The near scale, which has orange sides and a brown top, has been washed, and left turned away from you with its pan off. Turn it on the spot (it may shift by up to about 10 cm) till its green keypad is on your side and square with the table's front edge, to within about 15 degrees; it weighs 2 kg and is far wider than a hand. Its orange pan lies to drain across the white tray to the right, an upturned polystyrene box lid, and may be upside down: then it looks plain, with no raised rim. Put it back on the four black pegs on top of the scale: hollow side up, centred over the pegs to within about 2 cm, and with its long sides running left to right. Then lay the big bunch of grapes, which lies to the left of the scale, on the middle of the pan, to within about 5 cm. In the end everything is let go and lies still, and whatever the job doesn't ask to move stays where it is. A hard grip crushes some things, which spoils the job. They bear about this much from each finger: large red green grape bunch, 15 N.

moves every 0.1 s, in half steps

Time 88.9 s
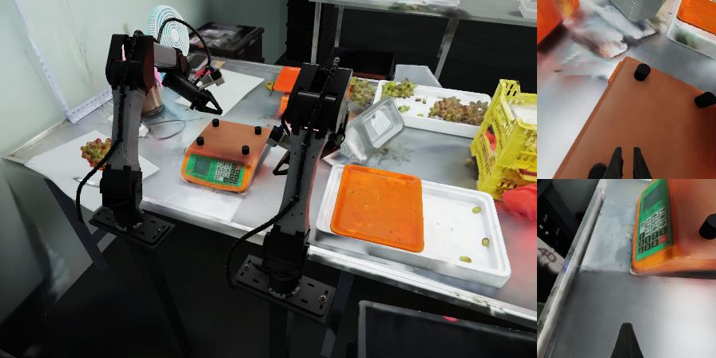C541 R506656433424564509520509598000 L461647500579561494508479403011

R594466486509528499500 L517486482492468518500
R584470491509526499500 L515468499503474516500
R582470490509526499500 L520460509506472515507
R582470488509526499500 L518466510504470514507
R592468485509530499500 L522476499499466516500
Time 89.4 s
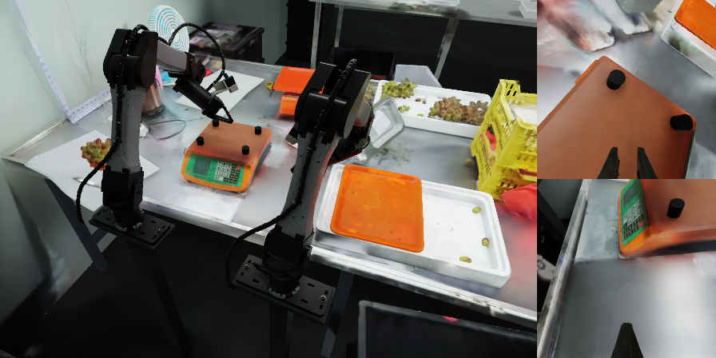C541 R519652431426563523535507593000 L471648488574567492519467407018

R582470490507524498500 L511474510504470514500
R582470488507524498500 L520470511504470512500
R584468489510526497500 L523468512504468512500
R598462491512530496500 L531472502500466513500
R589464494512526496500 L518470515504470512500
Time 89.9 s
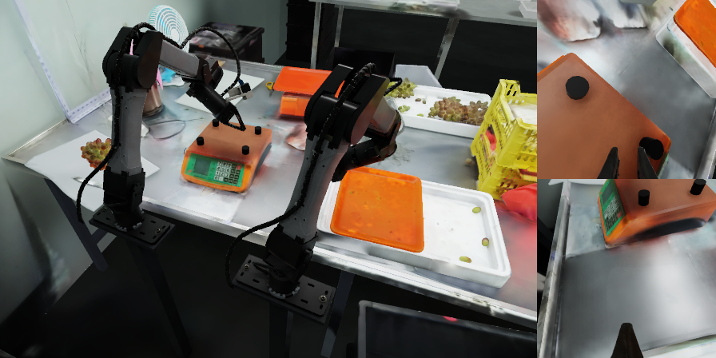C541 R532649428430562537551507586000 L483648478569571490529459413018

R589462494511526493500 L523468514505470510507
R591462493510526495500 L525470515502466511507
R601458490510530495500 L534470505500464513500
R590462491510528495500 L526468517506470508500
R589466488508528494500 L528468516506468508500
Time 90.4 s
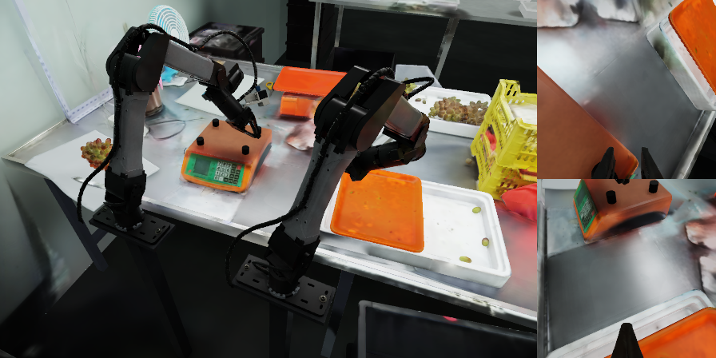C541 R546645426437560549564503577000 L494649468564576488539454420024

R587466486508530496500 L530468517504466508500
R601460484508534496500 L538468511501464509500
R589466486508528496500 L531466521506468506500
R589468480508530496500 L533464520506468506507
R587472475507530498500 L539462522504466506507
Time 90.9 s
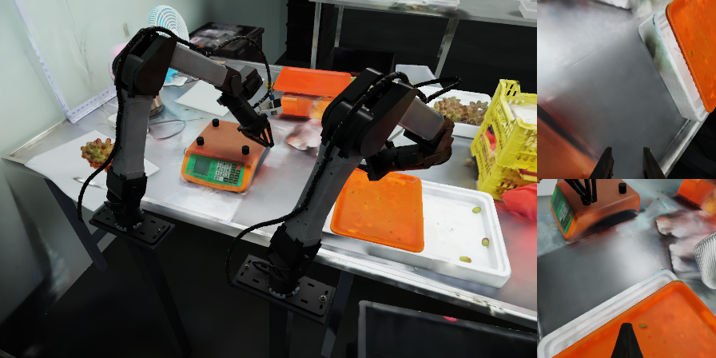C541 R558641424446559560575500566000 L503650458559580485551450430029

R595474469506534500500 L549460517502464505500
R586476472505530498500 L541456529508468503500
R585480468505530498500 L545460528506466502500
R585486461505530498500 L548466527502464505500
R595486456507534498500 L557472519500462506500
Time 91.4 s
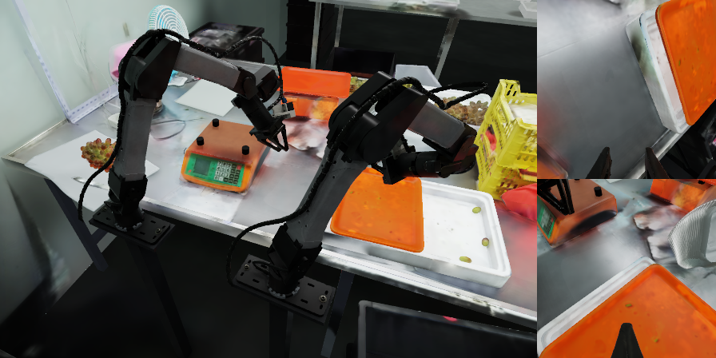C541 R569638419456556570585501553000 L514647450556582485560448439031

R587486462506530496500 L545478528502468505500
R585492455506530496500 L543490521499468508506
R585496449506532496500 L543496521497466509506
R592498441508534494500 L556496517497464509500
R581500448506530494500 L544492526501468504500
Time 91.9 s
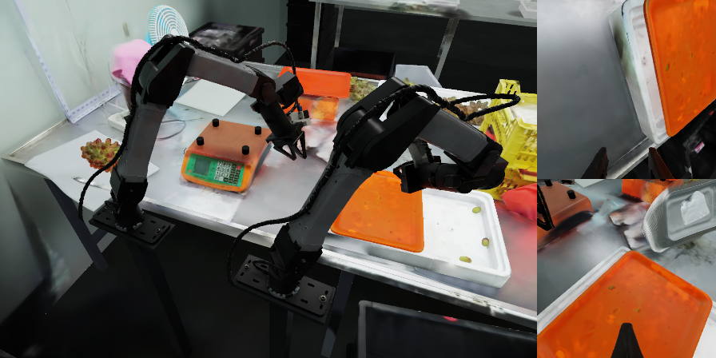C541 R581636411469554578593500537000 L525649440552584483569447450036

R575504441506530496500 L547498523501470504500
R573508436506530496500 L549504525501468504500
R576512425505532498500 L562508521501468504500
R567512434503528497500 L547504529503470503500
R566514432505528498500 L550508526504472501500
